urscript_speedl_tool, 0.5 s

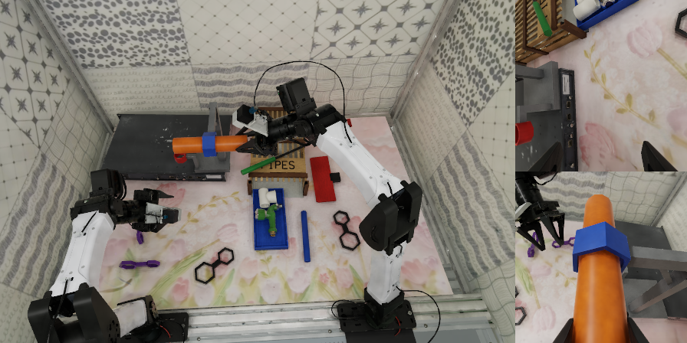R -55 616 514, -88 48 6, -2 -16 99, 41. L -264 767 403, 54 72 44, -9 57 -82, 64. Camera 928, -2 82 57, 100 2 0

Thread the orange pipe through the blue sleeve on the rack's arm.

speedl(in_tool([0.000, 0.000, -0.001, 0.00, 0.00, 0.00]), a=5) # right
rq_move(255) # right
speedl(in_tool([0.000, 0.000, 0.000, 0.00, 0.00, 0.00]), a=5) # left
rq_move(75) # left
